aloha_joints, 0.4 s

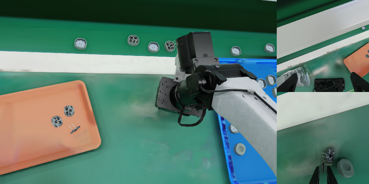R joints 25 98 59 -41 3 19, 299 -183 32, 18 2 -98, 9 -100 -1, 15. L joints 22 62 90 -92 11 20, 189 353 302, 47 -1 -88, 0 -100 1, 94. Camera 0 1 705, 40 -15 -90, 25 -93 26
[0.385, 1.087, 1.573, -1.604, 0.187, 0.342, 1.00, 0.431, 1.702, 1.024, -0.723, 0.058, 0.331, 0.16]

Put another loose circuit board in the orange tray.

[0.385, 1.087, 1.573, -1.604, 0.187, 0.342, 1.00, 0.431, 1.718, 1.024, -0.723, 0.058, 0.331, 0.15]
